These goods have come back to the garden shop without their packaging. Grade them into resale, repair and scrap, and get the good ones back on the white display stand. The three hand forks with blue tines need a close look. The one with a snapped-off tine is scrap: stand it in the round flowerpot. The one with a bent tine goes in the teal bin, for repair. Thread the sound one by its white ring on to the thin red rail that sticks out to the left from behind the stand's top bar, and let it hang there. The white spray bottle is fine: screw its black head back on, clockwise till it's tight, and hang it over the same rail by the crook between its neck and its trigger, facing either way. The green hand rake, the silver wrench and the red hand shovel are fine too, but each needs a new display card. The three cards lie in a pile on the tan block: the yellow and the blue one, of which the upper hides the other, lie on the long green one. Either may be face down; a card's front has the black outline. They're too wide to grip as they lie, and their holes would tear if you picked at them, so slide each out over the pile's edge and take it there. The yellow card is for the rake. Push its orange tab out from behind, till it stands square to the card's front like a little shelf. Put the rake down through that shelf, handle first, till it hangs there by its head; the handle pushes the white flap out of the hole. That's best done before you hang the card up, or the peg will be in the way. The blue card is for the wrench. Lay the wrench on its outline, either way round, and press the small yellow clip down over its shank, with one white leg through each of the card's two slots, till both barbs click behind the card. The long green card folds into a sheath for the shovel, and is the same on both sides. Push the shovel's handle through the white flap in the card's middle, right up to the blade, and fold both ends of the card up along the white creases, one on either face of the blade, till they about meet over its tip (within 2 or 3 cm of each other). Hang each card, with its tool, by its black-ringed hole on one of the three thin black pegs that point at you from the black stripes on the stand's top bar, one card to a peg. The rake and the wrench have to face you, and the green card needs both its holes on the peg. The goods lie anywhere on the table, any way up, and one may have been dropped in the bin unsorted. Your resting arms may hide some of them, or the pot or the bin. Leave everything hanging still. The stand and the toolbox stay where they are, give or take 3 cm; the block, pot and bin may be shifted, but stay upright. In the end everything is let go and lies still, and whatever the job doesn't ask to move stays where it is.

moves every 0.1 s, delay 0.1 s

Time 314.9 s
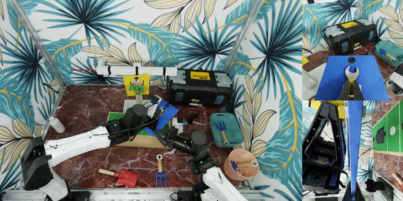C552 R509658332411503545501600497003 L515660362566536566571497430008

R500497501 L500503500
R501498501 L500502500
R500498501 L500502501
R500497501 L500502500
R500498501
R500498501
R500497501
R500498500
R501498501
R501498501 L501496500
R501498500 L500492501
R500498500 L501488501
L500485501
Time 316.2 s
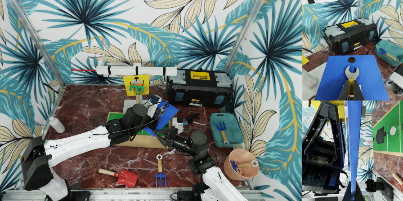C552 R509658332411502545501600497003 L515659362566537566571497430008

L500487500
L500490500
L500491500
L500491500
L500491500
